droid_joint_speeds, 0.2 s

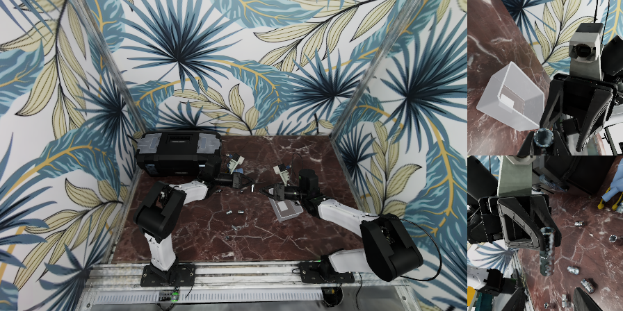R joints 18 80 32 21 -54 36, 281 -73 166, 25 93 -28, 42 -36 -83, 41. L joints -27 106 54 31 61 -41, 320 -26 169, -1 -99 -17, -50 -14 86, 15. Camera -91 64 896, 61 -2 -79, -2 -100 1

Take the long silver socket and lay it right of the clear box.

[0.27, 0.21, 0.07, 0.24, 0.29, 0.14, 0.56, 0.00, 0.00, 0.00, 0.00, 0.00, 0.00, 1.00]
